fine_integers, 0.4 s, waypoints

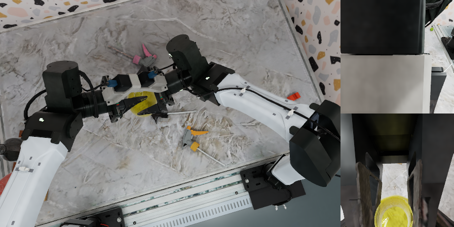R 323 50 180, -6 95 -32, 100 6 -1, 83. L 322 34 221, 8 -90 -43, -100 -8 -2, 26. Camera 155 0 764, 17 -4 -98, -27 -96 0
32280,5011,18008,-13938,-14735,-9886,8264,32201,3396,22106,15917,-14887,10265,2634

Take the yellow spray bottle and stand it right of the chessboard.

32064,4990,18134,-13801,-14752,-9890,9195,31998,3410,21440,16188,-14788,9957,1910
